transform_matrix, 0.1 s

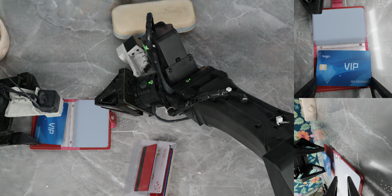R 419 69 30, 4 83 -55, -3 -55 -83, 18. L 389 199 31, -8 -50 -86, -99 14 1, 85. Camera 156 1 752, 34 -2 -94, -6 -100 0
right matrix: 0.999 -0.035 0.041 0.419 -0.053 -0.550 0.833 0.069 -0.006 -0.834 -0.551 0.030; gripper: 0.018
left matrix: -0.113 -0.990 -0.080 0.389 -0.857 0.138 -0.496 0.199 0.502 0.013 -0.865 0.031; gripper: 0.085

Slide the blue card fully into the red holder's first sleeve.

right matrix: 0.998 -0.052 0.041 0.417 -0.063 -0.564 0.824 0.067 -0.019 -0.824 -0.566 0.024
left matrix: -0.128 -0.989 -0.071 0.391 -0.853 0.147 -0.501 0.193 0.506 -0.004 -0.862 0.026; gripper: 0.080
